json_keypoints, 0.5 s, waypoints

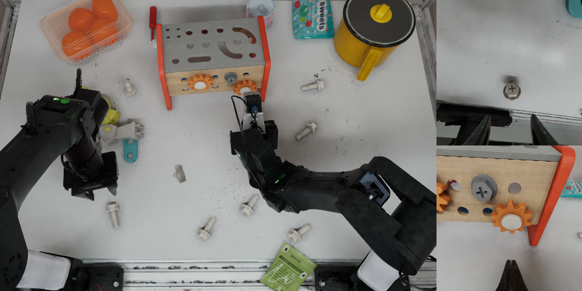R 366 -67 73, 91 10 -41, 13 -99 4, 0. L 185 250 77, -34 -6 -94, 22 -97 -2, 43. Camera 12 10 876, 33 -1 -94, 0 -100 1
{"right": {"points": [257.2, -78.6, 121.9, 364.8, -56.6, 72.5, 367.3, -76.5, 73.3]}, "left": {"points": [226.0, 256.6, 189.4, 191.9, 219.0, 76.3, 177.7, 280.1, 77.6]}}

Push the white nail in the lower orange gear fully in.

{"right": {"points": [273.6, -75.6, 130.5, 384.1, -53.5, 87.8, 386.2, -73.4, 87.8]}, "left": {"points": [218.9, 255.1, 190.0, 181.4, 214.1, 79.1, 167.0, 275.2, 79.2]}}
